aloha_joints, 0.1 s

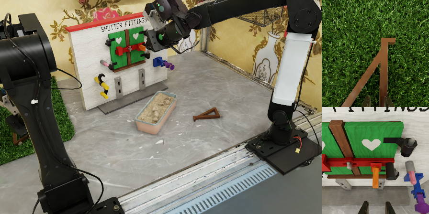R joints 35 92 72 -15 22 15, 411 -75 225, 83 15 -54, 18 -98 0, 19. L joints 2 101 48 -2 -19 -23, 395 382 36, 52 35 -78, 54 -84 -1, 17. Camera -355 291 545, 73 -39 -56, -47 -88 0
[0.034, 1.761, 0.833, -0.031, -0.325, -0.404, 0.18, 0.619, 1.613, 1.251, -0.268, 0.386, 0.267, 0.21]

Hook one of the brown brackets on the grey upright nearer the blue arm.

[0.045, 1.798, 0.843, 0.033, -0.296, -0.368, 0.18, 0.619, 1.613, 1.251, -0.268, 0.386, 0.267, 0.20]
